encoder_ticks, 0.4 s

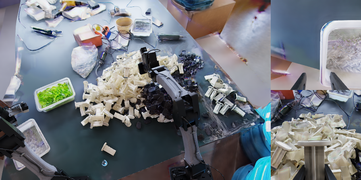R joints 17 128 116 -23 3 0, 609 -127 191, 79 19 -59, 25 -97 2, 30. L joints 44 128 119 -77 1 98, 324 622 108, 4 3 -100, -81 -58 -6, 42. Camera -96 -35 944, 57 -3 -82, -8 -100 -2
2246,3509,3366,1792,2080,2050,30,2546,3502,3402,1171,2059,3165,42

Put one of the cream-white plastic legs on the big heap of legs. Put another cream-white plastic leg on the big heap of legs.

2244,3658,3570,1718,2057,2042,9,2546,3507,3407,1159,2058,3163,42
